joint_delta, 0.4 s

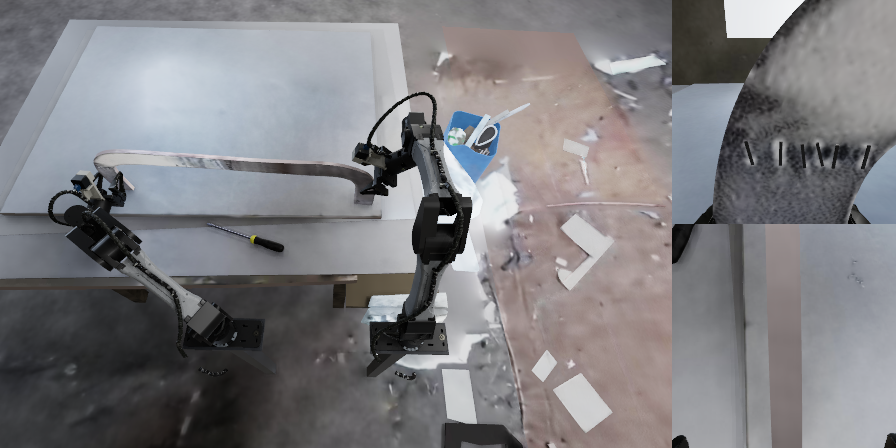R joints 1 114 104 -72 -43 -84, 403 -123 178, 8 69 -72, 100 -5 6, 92. L joints 56 146 84 76 58 -12, 435 637 110, 99 -5 13, -5 -100 0, 56. Camera -181 -32 989, 47 -1 -88, 2 -100 2

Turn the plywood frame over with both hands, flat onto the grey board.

R500502505494488499497 L500500500500500500460
